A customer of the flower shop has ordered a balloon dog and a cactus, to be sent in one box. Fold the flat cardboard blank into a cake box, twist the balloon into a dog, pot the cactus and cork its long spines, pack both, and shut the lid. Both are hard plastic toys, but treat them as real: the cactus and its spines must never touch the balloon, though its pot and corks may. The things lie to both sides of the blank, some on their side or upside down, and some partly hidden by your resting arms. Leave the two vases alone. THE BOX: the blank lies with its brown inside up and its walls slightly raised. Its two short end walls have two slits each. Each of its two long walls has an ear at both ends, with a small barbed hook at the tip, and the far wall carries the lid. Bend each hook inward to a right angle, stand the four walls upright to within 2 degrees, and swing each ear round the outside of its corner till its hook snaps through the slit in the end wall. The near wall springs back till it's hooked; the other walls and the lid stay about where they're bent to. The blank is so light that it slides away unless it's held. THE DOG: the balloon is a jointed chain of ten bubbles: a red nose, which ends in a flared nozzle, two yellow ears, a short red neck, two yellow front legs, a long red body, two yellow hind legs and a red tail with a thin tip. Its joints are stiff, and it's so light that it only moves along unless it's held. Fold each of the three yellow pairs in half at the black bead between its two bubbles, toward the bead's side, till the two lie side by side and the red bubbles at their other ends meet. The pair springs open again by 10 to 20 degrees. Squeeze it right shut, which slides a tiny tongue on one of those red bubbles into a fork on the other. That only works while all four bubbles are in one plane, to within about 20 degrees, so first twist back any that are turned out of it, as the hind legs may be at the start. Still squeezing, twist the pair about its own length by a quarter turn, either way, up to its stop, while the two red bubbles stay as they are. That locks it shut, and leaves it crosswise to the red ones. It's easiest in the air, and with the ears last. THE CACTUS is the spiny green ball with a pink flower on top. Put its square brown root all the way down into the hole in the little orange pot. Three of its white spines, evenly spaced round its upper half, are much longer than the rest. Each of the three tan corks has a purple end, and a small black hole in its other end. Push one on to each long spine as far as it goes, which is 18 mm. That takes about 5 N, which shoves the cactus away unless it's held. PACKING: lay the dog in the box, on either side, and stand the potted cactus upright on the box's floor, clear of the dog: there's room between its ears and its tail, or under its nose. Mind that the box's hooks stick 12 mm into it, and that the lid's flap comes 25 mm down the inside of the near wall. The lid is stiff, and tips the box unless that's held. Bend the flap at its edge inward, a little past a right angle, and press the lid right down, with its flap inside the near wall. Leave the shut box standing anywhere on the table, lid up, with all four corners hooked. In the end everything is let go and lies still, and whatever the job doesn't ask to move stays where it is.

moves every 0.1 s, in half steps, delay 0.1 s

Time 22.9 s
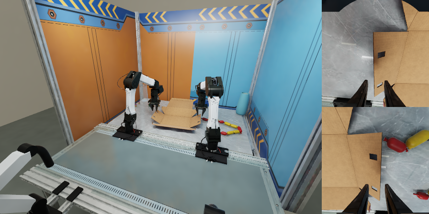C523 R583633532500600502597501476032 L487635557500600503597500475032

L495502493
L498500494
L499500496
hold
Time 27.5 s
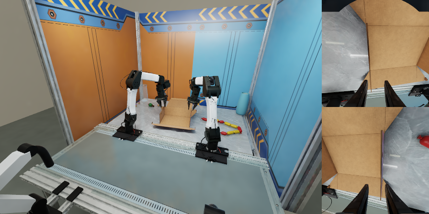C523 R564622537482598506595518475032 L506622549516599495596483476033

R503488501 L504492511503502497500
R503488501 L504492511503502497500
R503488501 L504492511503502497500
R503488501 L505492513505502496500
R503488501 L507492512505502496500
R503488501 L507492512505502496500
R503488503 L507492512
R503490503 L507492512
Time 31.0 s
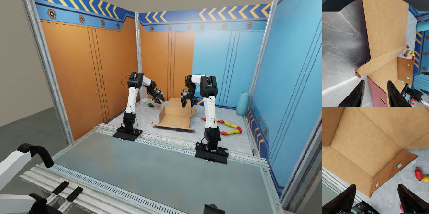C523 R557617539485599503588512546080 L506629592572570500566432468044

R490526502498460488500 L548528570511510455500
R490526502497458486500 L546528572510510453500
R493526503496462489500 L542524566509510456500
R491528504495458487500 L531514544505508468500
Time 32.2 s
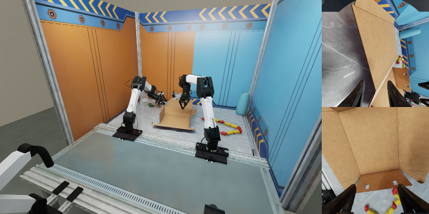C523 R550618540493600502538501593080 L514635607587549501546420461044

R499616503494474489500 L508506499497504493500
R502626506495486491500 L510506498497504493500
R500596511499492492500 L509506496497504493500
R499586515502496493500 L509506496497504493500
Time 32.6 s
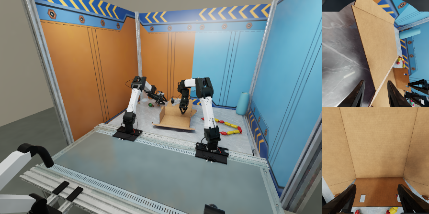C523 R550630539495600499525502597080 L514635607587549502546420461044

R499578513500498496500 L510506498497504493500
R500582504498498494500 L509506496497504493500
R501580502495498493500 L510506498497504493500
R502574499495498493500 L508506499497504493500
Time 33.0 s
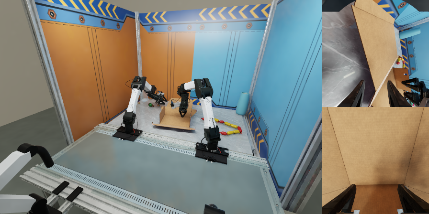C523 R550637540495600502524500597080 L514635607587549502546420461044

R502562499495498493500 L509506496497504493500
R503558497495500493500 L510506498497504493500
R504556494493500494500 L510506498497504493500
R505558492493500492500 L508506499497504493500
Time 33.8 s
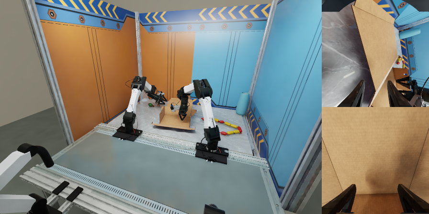C523 R549644541495600503524498597080 L514635607587549502546420461044

R506542487491500493500 L510506498497504493500
R506540487493500492500 L509506496497504493500
R506538487493500492500 L508506499497504493500
R506538487493500492500 L509506496497504493500
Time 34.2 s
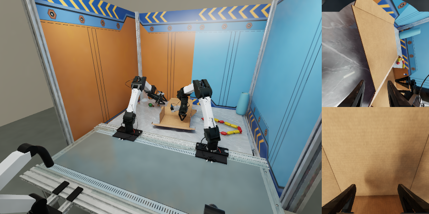C523 R549645541495600503524498597080 L514635607587549502546420461044

R506538487491500493500 L509506496497504493500
R506538487491500493500 L509506496497504493500
R505538485491500493500 L510506498497504493500
R506538487491500493500 L507508497497504493500
R506538487491500493500 L508508499498504494500
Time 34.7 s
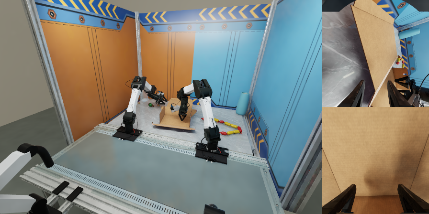C523 R549645541495600503524498597080 L514635607587549501545420461044

R506538487491500493500 L508510499498504494500
R506538487491500493500 L506510500498504494500
R506538487491500493500 L506510500498504494500
R506532487493500492500 L506510500498504494500
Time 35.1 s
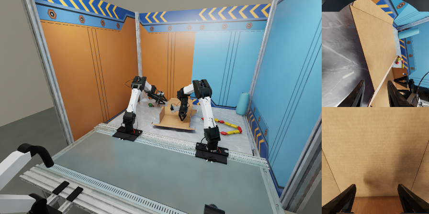C523 R549646541495600502524499597080 L514635606588548501544419461044

R505520490496500495500 L506510500
R502508495 L506512500
L506512500
L506512500
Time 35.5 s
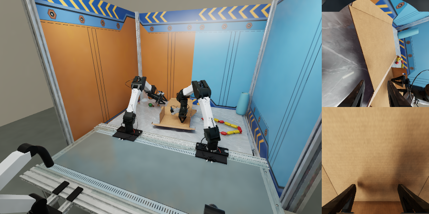C523 R550650540497600500524501597080 L514634606588547501544419461044

L506512500
L506512500
L506512500
L504510500
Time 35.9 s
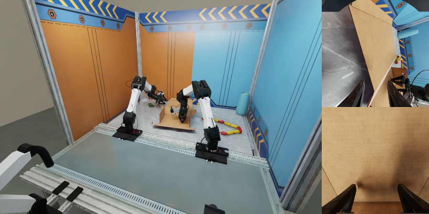C523 R550650540498600500524501597080 L514635606588547500543419461044

L503504501
L503498501
L503496501
hold
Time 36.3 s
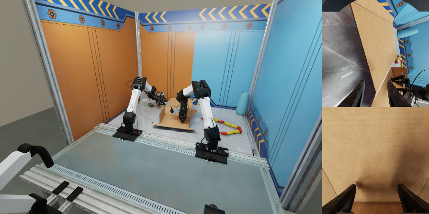C523 R550650540498600500524501597080 L515636606589546499542418462044

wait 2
R499504498
R499510498500498500500
R499514498
R500514500
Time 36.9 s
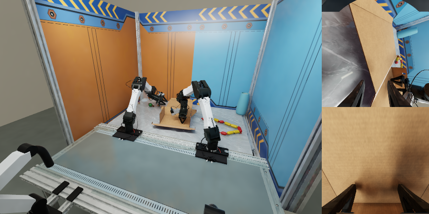C523 R550651539498600499523501597080 L515636607589546499542418461044

R500518500 L519512499
R500526496 L537524501
R502542493 L550534503498498501500
R503558490 L560542501
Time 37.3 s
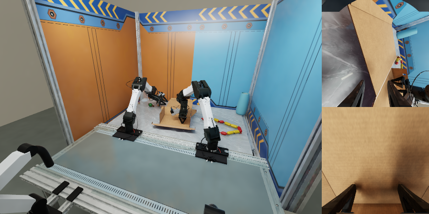C523 R550651539498600500523500597080 L517637607589545499541418460044

R505574490 L541506495509500501500
R504590488 L517470494522502500500
R504590488493498498500 L495446487536508499500
R504590488492498496500 L485434476546512498500
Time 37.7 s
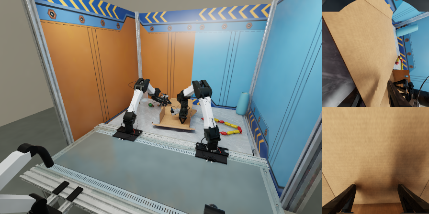C523 R550651539496600503523497597080 L525641604590544496538418458044

R504586492492498496500 L484422468558516495500
R504586492492498496500 L486414463563520491500
R504586492492498496500 L488410457567522490500
R500500500500500500500 L500500500500500500500
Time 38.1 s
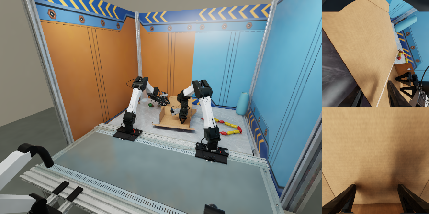C523 R550650539496600504523497597080 L521637599590544498534427440044

L500500500500500500500
L502500506
L498496494
L498496494
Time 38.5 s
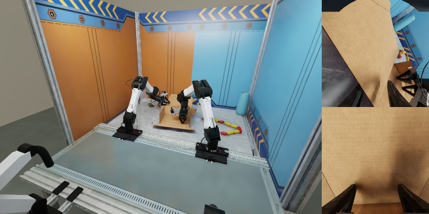C523 R550651539496600504523497597080 L521636600590543499533429438044

L498496494
R499504503495500498500 L498496494
R501506502490498495500 L498496494
R501512502490498495500 L498496494
R500516500493498498500 L498496494
R501526497 L498496494
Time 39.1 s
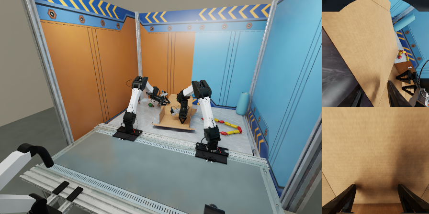C523 R550651539497600501523500597080 L521636599590543498533429438044

R501532497 L498496494
R502534495 L499492498
R502540495 L500488500
R502546493 L501486502
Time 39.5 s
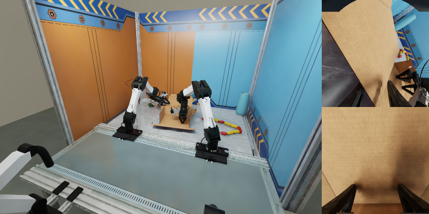C523 R550651539497600501523500597080 L521637599590544498533428439044

R504552492 L501488502
R504554492 L501486502
R504558492 L501486502
R504564492 L501486502
R504564492 L501486502
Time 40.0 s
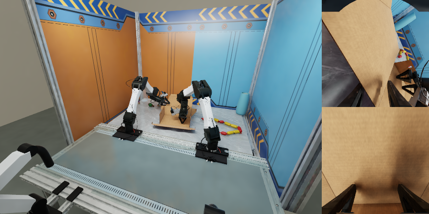C523 R550651539497600502523499597080 L521637599590544498533428439044

R503564490495498498500 L501486502
R504564492495498498500 L501486502
R504564492495498498500 L501488502
R504564492492498496500 L501488502
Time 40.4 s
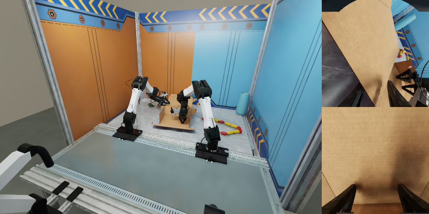C523 R550651539497600502523499597080 L521637599590544498533429439044

R503564490492498496500 L501490502
R504564492492498496500 L500494500
R504564492492498496500 L500494500
R504564492492498496500 L500496500
R504564492492498496500 L500496500
R504564492492498496500
R504564492492498496500
R504564492492498496500
R504564492492498496500
R504564492492498496500
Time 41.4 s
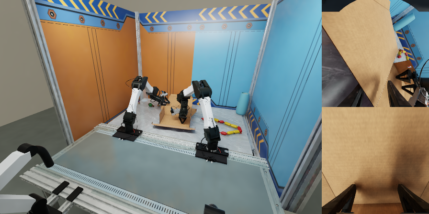C523 R550651539497600502523498597080 L521636599590543498533429438044

R504564492492498496500
R503564490492498496500
R503564490492498496500
R504564492492498496500 L506478504504498499500
R504564492492498496500 L509456507509498496500
R504564492492498496500 L506448493521504494500
R504564492492498496500 L501440480536510493500
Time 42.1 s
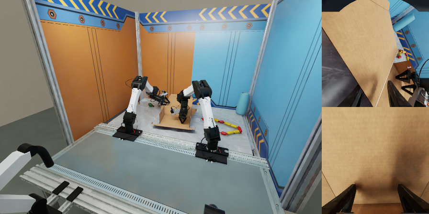C523 R550651539497600502523499597080 L521635599590544499534430437044

R504564492492498496500 L498430467547518489500
R504564492492498496500 L500430460553522489500
R504564492494498496500 L501436457557524487500
R505564492494498496500 L502442454559526486500
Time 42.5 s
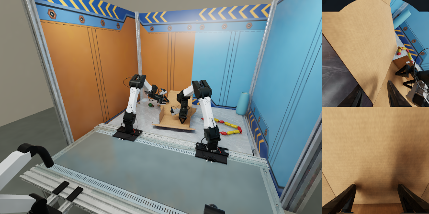C523 R550651539496600502523499597080 L518629593590543502530441425044

R505564492494498496500 L504446454559528486500
R505564492494498496500 L506450453559528486500
R505564492494498496500 L505454451558530485500
R506564493494498496500 L506458447558530485500
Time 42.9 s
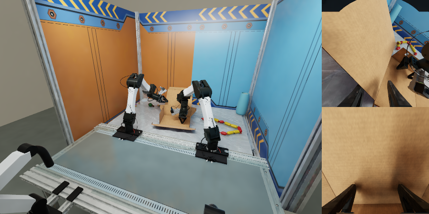C523 R550651539496600502523499597080 L515625587591541504522460411044

R506564493494498496500 L506460442558532485500
R506564493494498496500 L507462440558532485500
R506564493494498496500 L509464439544528486500
R506564493494498496500 L512466442529522487500
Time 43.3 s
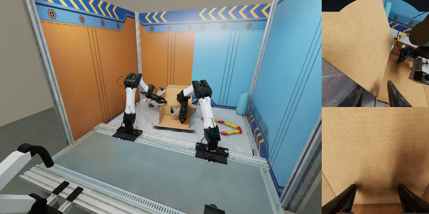C523 R550651539496600502523499597080 L513623581592538506513483402044

R506564493494498496500 L515468448517520487500
R506564493494498496500 L519470459510518488500
R506564493494498496500 L519474461508516488500
R506566493493498494500 L521476460507516489500
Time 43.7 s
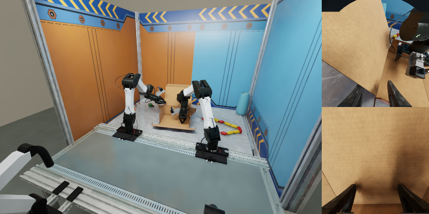C523 R550651539496600502523499597080 L511622576593537507511491401044

R506566493493498494500 L520474456505516490500
R509564495493498494500 L522476457503516490500
R507566495493498494500 L522476456503516490500
R506566493493498494500 L521476458503516490500
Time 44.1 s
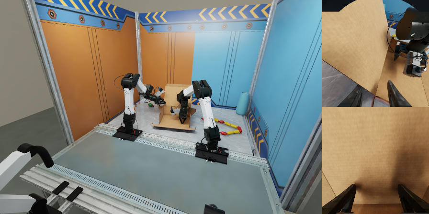C523 R550651539496600502523499597080 L511622574593537507511492401044

R507564495493498494500 L522476462501516491500
R507566495494498496500 L524478467500516489500
R507566495494498496500 L525480469500516489500
R507566495493498494500 L525480469500516489500
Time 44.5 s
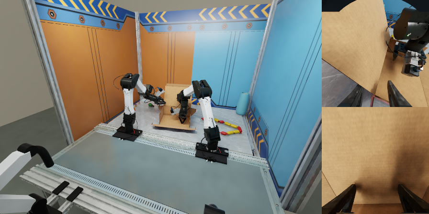C523 R549651539495600502523499597080 L510621573593537508511493401044

R509566495495498493500 L525480469499516492500
R509566495495498493500 L525480469499518492500
R507566495493498494500 L525480469499518492500
R507566495494498496500 L523480470499518492500
R507566495494498496500 L525480469499518492500
R507566495494498496500 L525480469499518492500
R509566495493498494500 L524484491499516492500
R509566495495498493500 L525486510501514491500
R509566495495498493500 L514484520501514491500
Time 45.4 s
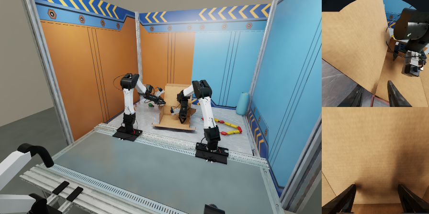C523 R549651539495600502523499597080 L510621573593537508511493401044

R507566495493498494500 L501482532503512490500
R507564495493498494500 L472468523503512490500
R506564493493498494500 L449464511501510491500
R506564493493498494500 L451484506483498500460
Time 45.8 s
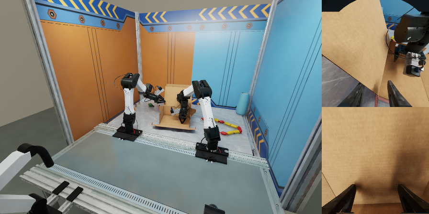C523 R550651539496600502523499597080 L510619575594534505508495400044

R506564493494498496500 L464498501469488509460
R506564493494498496500 L482504503459482515479
R506564493493498494500 L485510510454476519500
R508564493493498494500 L480516516449470523500
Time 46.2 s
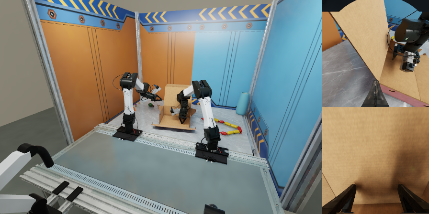C523 R550651539496600502523499597080 L503616576593537506512486402000

R508564493493498494500 L477522517448466526500
R506564493493498494500 L477522517448464526500
R506564493493498494500 L477522517448462526500
R506564493493498494500 L478524517447462529500
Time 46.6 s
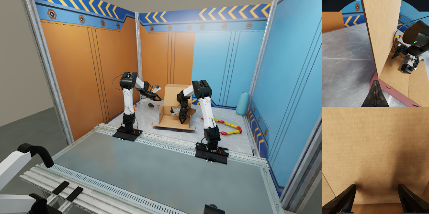C523 R550651539496600502523499597080 L501618577588547509526468409000

R506564493494498496500 L480524516447462529500
R506564493493498494500 L482526515447462529500
R506564493493498494500 L485536512445462529500
R509564495493498494500 L486544509443462530500
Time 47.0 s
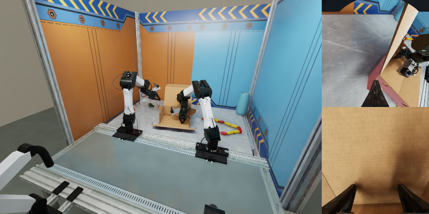C523 R550651539496600502523499597080 L499617579581557512543454422000

R506564493493498494500 L489552511441462531500
R506564493493498494500 L488556509441462531500
R506564493494498496500 L490556508441462531500
R506564493494498496500 L489554506441462531500
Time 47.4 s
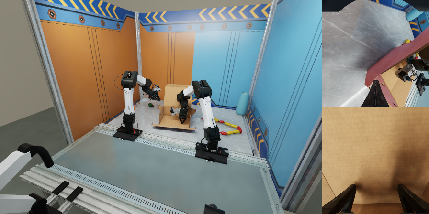C523 R550651539496600502523499597080 L499619580574566510557445439000

R506564493493498494500 L491552505442462533500
R508564493493498494500 L490546502454470526500
R508564493493498494500 L489546500454470526500
R508564493493498494500 L489548498453468528500
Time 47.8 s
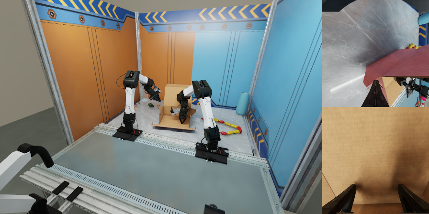C523 R550651539496600502523499597080 L499622580566575504571440462000

R506564493493498494500 L490544502460474524500
R506564493493498494500 L489540500469482520500
R506564493493498494500 L488536496477488517500
R506564493494498496500 L489532500483490513500
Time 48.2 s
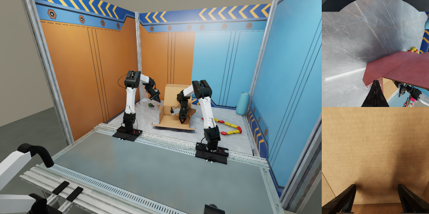C523 R550651539496600502523499597080 L499623580561579500577441476000

R506564493494498496500 L492530501485492512500
R508564493493498494500 L492530501487494511500
R508564493493498494500 L492530501487494511500
R508564493493498494500 L492530501487496511500
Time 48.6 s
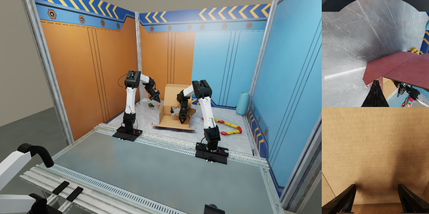C523 R550651539496600502523499597080 L499623580560580500578441478000

R506564493493498494500 L492530501487496511500
R507564495493498494500 L492530501487496511500
R506564493493498494500 L493530503489496511500
R506564493493498494500 L493530503489496511500
R506564493493498494500 L493526503491496510500
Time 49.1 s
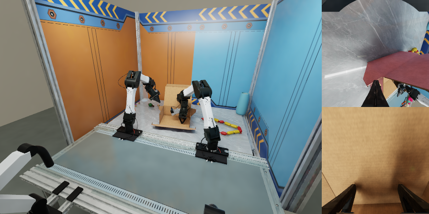C523 R550651539496600502523499597080 L499624580560580499578442479000

R506564493494498496500 L494520500492496507500
R506564493494498496500 L494518502492496507500
R508564493493498494500 L494518502492496507500
R507564495493498494500 L494518502492496507500
R507564495493498494500 L494518502492496507500
R506564493493498494500 L496518501492496507500
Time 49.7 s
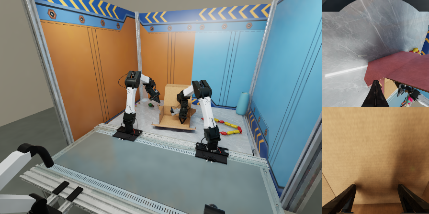C523 R550651539496600502523499597080 L498625580559581498579442480000

R506564493493498494500 L496516501494498507500
R506564493493498494500 L497512499495498504500
R506564493494498496500 L497506499
R506564493494498496500 L500504500
